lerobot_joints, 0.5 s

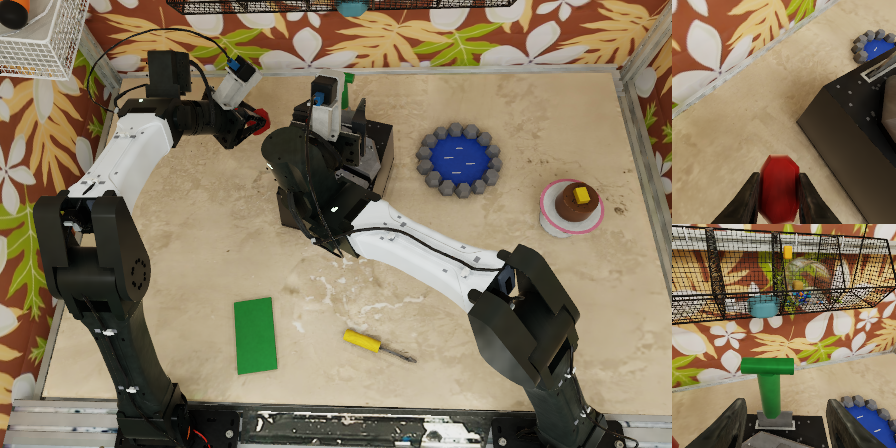R joints 52 123 101 10 67 11, 464 33 273, 96 -27 -9, -27 -96 2, 59. L joints 0 123 100 -30 35 35, 539 203 135, 48 -59 -66, -75 -66 4, 30. Camera 3 0 866, 40 6 -91, 3 -100 -5
{"right_j1.pos": 51.6, "right_j2.pos": 122.6, "right_j3.pos": 100.9, "right_j4.pos": 9.6, "right_j5.pos": 66.8, "right_j6.pos": 10.8, "right_grip.pos": 64, "left_j1.pos": -0.1, "left_j2.pos": 122.7, "left_j3.pos": 99.9, "left_j4.pos": -30.2, "left_j5.pos": 35.5, "left_j6.pos": 35.4, "left_grip.pos": 32}

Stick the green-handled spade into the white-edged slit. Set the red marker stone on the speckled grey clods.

{"right_j1.pos": 41.6, "right_j2.pos": 97.8, "right_j3.pos": 85.1, "right_j4.pos": -17.3, "right_j5.pos": 49.2, "right_j6.pos": 11.8, "right_grip.pos": 65, "left_j1.pos": -18.9, "left_j2.pos": 104.0, "left_j3.pos": 92.7, "left_j4.pos": -24.7, "left_j5.pos": 8.5, "left_j6.pos": 8.4, "left_grip.pos": 0}
